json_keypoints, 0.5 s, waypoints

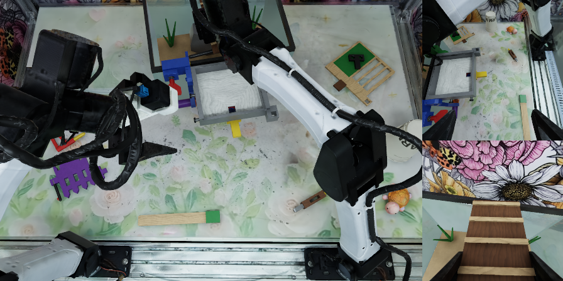R 545 2 229, 87 15 -48, 24 -96 12, 72. L 215 86 329, 11 -78 -61, -99 -9 -7, 87. Camera -1 3 844, 34 2 -94, 1 -100 -2
{"right": {"points": [440.8, -16.6, 285.8, 533.7, 46.3, 223.0, 555.6, -42.3, 234.0]}, "left": {"points": [201.3, 180.4, 402.8, 162.1, 81.8, 325.5, 267.9, 91.2, 333.2]}}

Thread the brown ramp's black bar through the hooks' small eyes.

{"right": {"points": [449.8, -19.7, 270.8, 551.7, 20.6, 215.7, 561.7, -28.7, 221.3]}, "left": {"points": [201.2, 180.4, 402.9, 161.8, 81.7, 325.6, 268.2, 91.2, 333.4]}}
